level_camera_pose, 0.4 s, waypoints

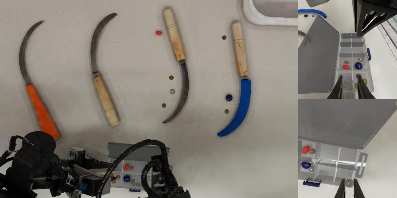R 50 638 -157, -2 96 28, 99 -2 14, 12. L -64 643 -121, 88 47 -6, -8 3 -100, 24. Camera 676, 3 100 7, 100 -4 0
R512660211498596528599498514012 L484661220588547494492503400024

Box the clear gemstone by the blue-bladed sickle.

R513660211498596529599498514007 L484661219588548494492502400024
